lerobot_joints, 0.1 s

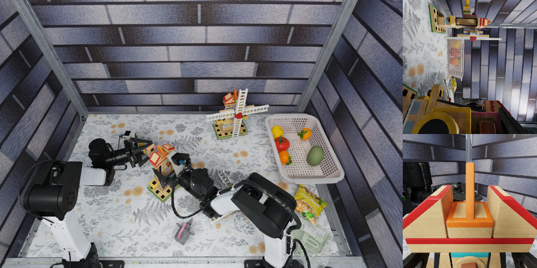R joints 50 107 43 67 0 0, 326 75 171, 65 76 3, 76 -65 0, 92. L joints -1 109 44 64 69 -91, 394 137 162, 33 -94 -1, 3 0 100, 63. Camera -120 -59 874, 64 0 -77, 0 -100 0
{"right_j1.pos": 49.6, "right_j2.pos": 107.3, "right_j3.pos": 42.6, "right_j4.pos": 66.8, "right_j5.pos": 0.3, "right_j6.pos": -0.1, "right_grip.pos": 99, "left_j1.pos": -1.3, "left_j2.pos": 108.6, "left_j3.pos": 44.3, "left_j4.pos": 64.0, "left_j5.pos": 69.5, "left_j6.pos": -91.0, "left_grip.pos": 67}

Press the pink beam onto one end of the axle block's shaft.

{"right_j1.pos": 49.5, "right_j2.pos": 107.6, "right_j3.pos": 42.6, "right_j4.pos": 66.1, "right_j5.pos": 0.2, "right_j6.pos": -0.4, "right_grip.pos": 100, "left_j1.pos": -1.3, "left_j2.pos": 108.6, "left_j3.pos": 44.3, "left_j4.pos": 64.0, "left_j5.pos": 69.5, "left_j6.pos": -91.0, "left_grip.pos": 23}
